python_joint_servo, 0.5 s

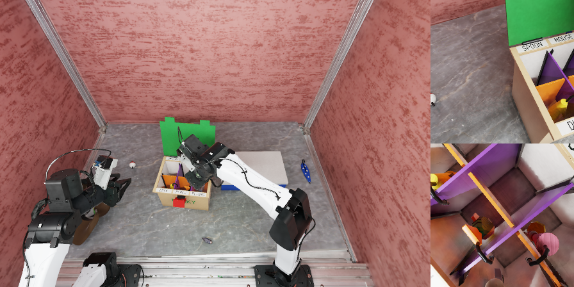R joints 47 104 102 -66 -1 2, 281 9 197, 25 27 -93, 73 -69 0, 9. L joints 3 40 52 -45 24 14, 238 245 270, 78 -37 -50, -43 -90 0, 42. Camera -117 -56 892, 63 0 -77, 0 -100 1
right.servo_j([0.825, 1.809, 1.778, -1.153, -0.010, 0.032])
right.gripper.move(0.009)
left.servo_j([0.059, 0.690, 0.903, -0.782, 0.411, 0.246])
left.gripper.move(0.042)

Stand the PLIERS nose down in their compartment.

right.servo_j([0.834, 1.734, 1.498, -0.853, 0.051, 0.058])
right.gripper.move(0.000)
left.gripper.move(0.043)
